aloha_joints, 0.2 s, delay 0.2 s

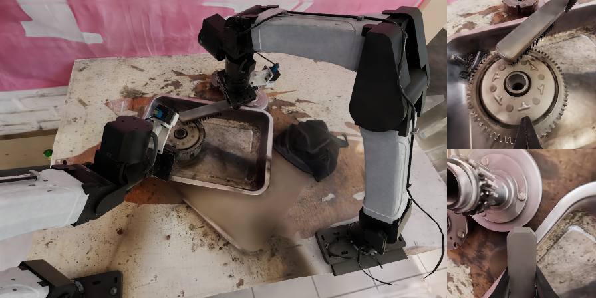R joints 33 124 104 -64 11 110, 391 -92 71, 20 -10 -97, -96 -22 -18, 25. L joints -40 79 24 18 -2 -2, 275 89 61, 64 -47 -61, -60 -80 0, 0. Camera -34 60 541, 51 -17 -84, -19 -98 8
[-0.699, 1.387, 0.416, 0.315, -0.040, -0.040, 0.00, 0.582, 2.169, 1.820, -1.109, 0.200, 1.928, 0.26]

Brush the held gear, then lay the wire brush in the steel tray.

[-0.712, 1.324, 0.595, -0.062, -0.049, -0.052, 0.00, 0.637, 2.011, 1.663, -1.215, 0.122, 1.720, 0.00]
